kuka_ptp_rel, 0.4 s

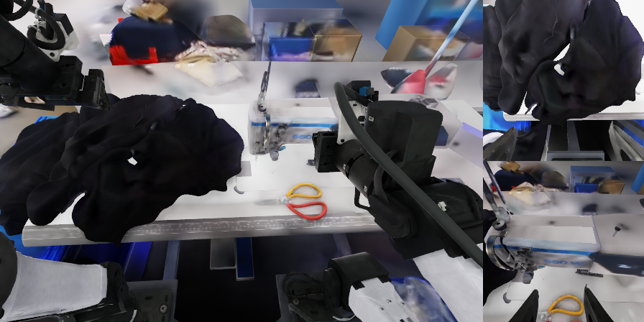R joints 9 29 36 -32 8 3, 245 -202 247, 91 1 -41, 2 -100 1, 42. L joints 11 78 98 -84 5 12, 278 262 310, 45 1 -89, -1 -100 -1, 92. Camera -80 -9 565, 64 -5 -76, -5 -100 2

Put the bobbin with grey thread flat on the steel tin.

R: PTP_REL {A1 14.74, A2 13.95, A3 4.87, A4 8.16, A5 1.55, A6 1.03}
R: GRIP(44.7)
